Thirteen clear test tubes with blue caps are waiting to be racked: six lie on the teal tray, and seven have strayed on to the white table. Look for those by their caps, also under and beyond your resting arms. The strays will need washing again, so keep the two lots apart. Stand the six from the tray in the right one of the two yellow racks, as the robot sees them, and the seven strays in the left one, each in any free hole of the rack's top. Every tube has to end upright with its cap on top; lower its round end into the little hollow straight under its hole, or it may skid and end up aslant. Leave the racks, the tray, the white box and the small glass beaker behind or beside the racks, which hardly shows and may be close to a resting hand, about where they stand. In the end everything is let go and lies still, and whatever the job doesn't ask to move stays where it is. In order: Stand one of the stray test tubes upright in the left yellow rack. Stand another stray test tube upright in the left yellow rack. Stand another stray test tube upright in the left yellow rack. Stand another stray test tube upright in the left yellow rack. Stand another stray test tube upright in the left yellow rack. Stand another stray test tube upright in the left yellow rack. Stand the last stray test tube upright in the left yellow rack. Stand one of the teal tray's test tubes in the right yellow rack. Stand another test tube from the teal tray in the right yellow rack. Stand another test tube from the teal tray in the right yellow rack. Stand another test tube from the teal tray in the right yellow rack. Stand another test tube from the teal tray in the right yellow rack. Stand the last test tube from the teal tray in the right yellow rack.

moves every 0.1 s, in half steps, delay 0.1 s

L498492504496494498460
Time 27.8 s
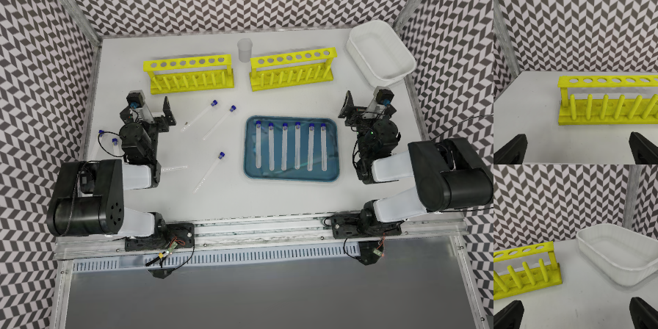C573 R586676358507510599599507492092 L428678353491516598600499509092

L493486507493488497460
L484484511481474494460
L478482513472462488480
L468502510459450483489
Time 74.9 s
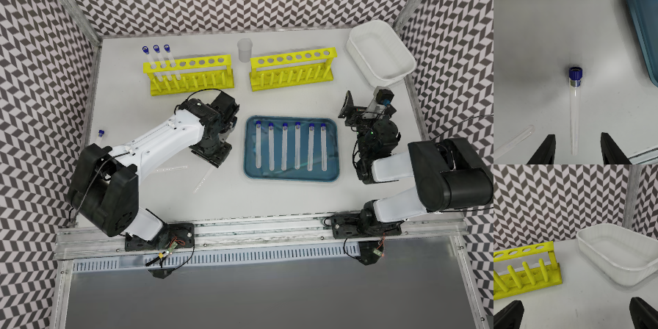C573 R586676358507510599599507492092 L474696312498600496585500448042

L491576501485506513500
L492574503486504512500
L495558503491504509500
L494546502493504507500
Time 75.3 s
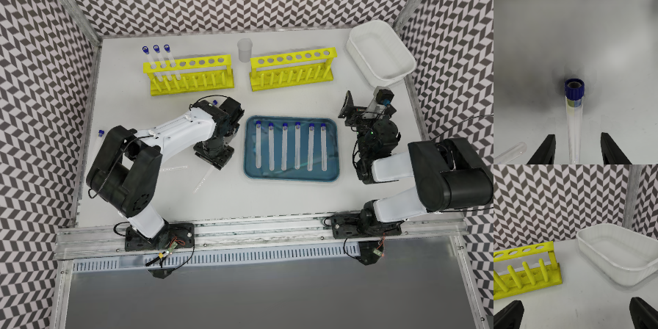C573 R586676358507510599599507492092 L474706312492599487585500447042

L494528502
L494518502
L493512500
L493512500
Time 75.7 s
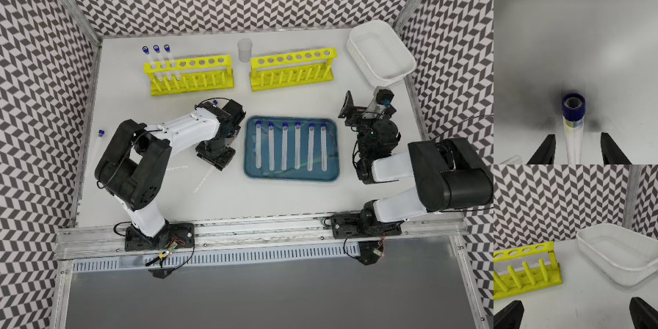C573 R586676358507510599599507492092 L475708312491599486585500447042

L492512499
L492512499
L492510499
L492508499
L490506497
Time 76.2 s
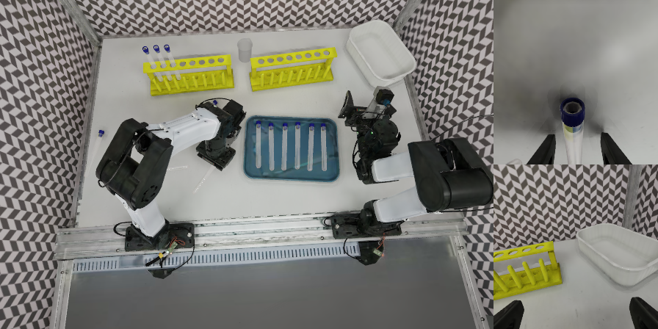C573 R586676358507510599599507492092 L475709313491599486584500445042

L492504496
L493502497
hold
hold
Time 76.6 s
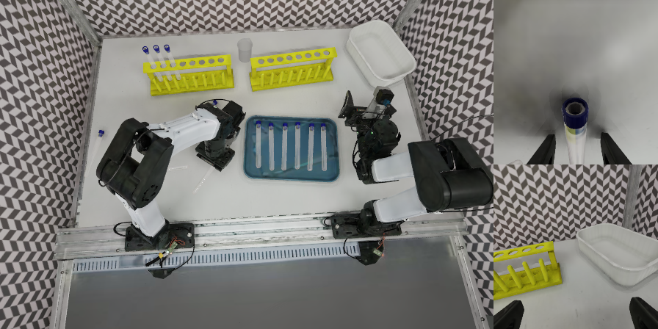C573 R586676358507510599599507492092 L474710312490598486584501445042

hold
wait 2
L500500497500500500460
L502500499500500500460
L500500500500500500480
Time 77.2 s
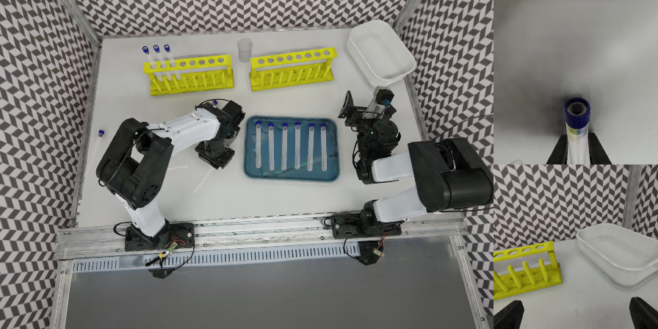C573 R586676358507510599599507492092 L474710312490598486584501445015

L502500499500500500486
L501480502502500499486
L502462506505498497486
L498424521513494491490
L495388542523490484490
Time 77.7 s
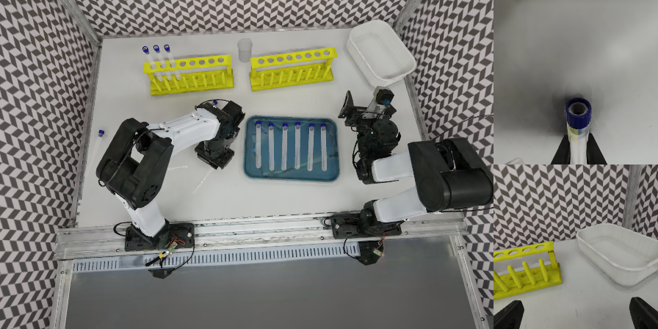C573 R586676358507510599599507492092 L473708312489598485584501445015

L489362588550482470490
L482358620568476462490
L471360643583472459490
L467360662597470457490
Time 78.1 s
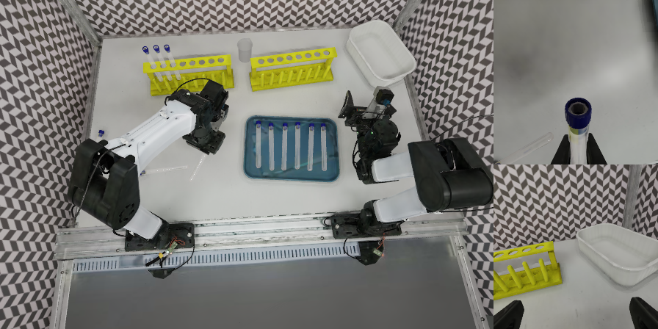C573 R586676358507510599599507492092 L468689326505599511591500458015

L462358673606470460490
L456352675613470462490
L455350676616470467490
L452344675620470469490
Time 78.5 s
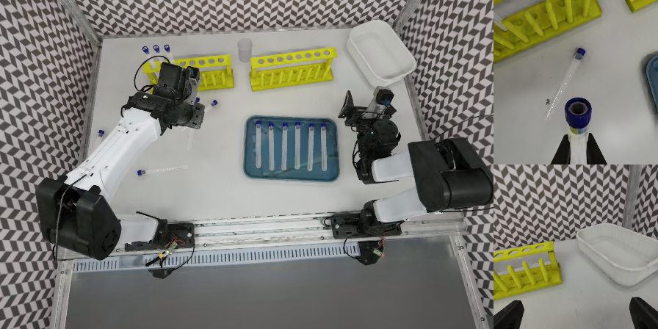C573 R586676358507510599599507492092 L459674347513582555597500476015

L453342663619470475490
L451334649619470478490
L454340633611472484490
L453354618601474488490
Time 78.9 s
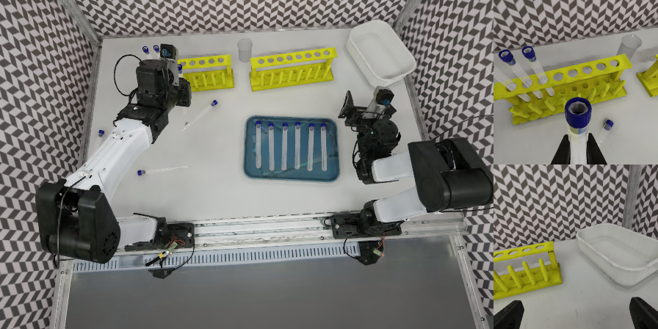C573 R586676358507510599599507492092 L450663367507549587600501491015

L460382604582478491490
L468398591566482493490
L482422571545488495490
L491436557532492497490
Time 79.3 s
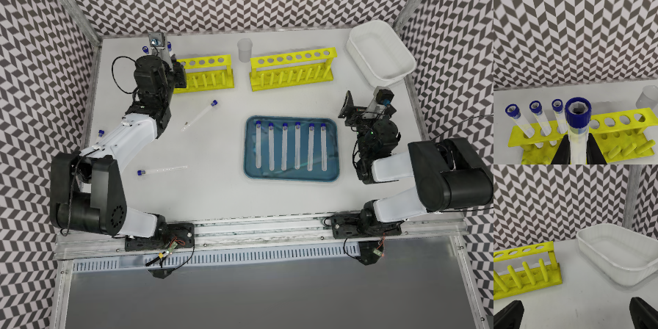C573 R586676358507510599599507492092 L445661380499531595600502500015

L496430539529494497490
L497428527528496498490
L498430518527498496490
L500428517525500497490
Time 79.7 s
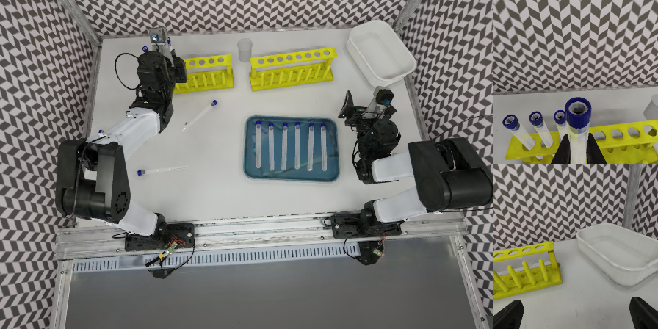C573 R586676358507510599599507492092 L445661383497529596600502503015

L501430516525500497490
L501432516524500496490
L500438514522500497490
L501454509518500497490
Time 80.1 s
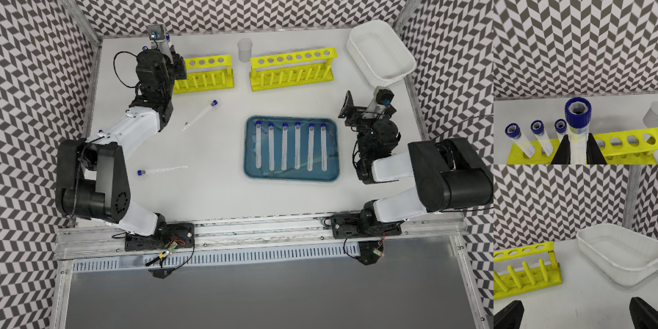C573 R586676358507510599599507492092 L445656385497523597600501503015

L500472503510500498490
L500486500
L499494498
L499496498
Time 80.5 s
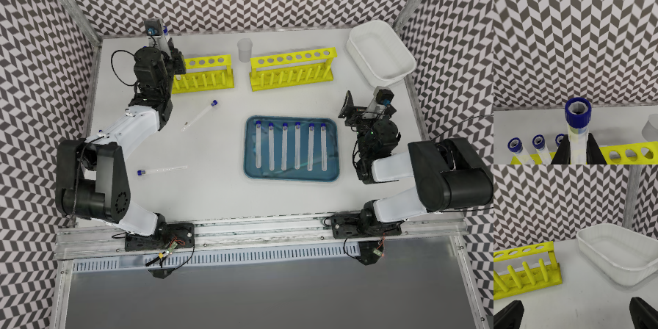C573 R586676358507510599599507492092 L445653385497518598600500503015

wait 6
L505500514
L509504530
L513516547
L519544558494502502490
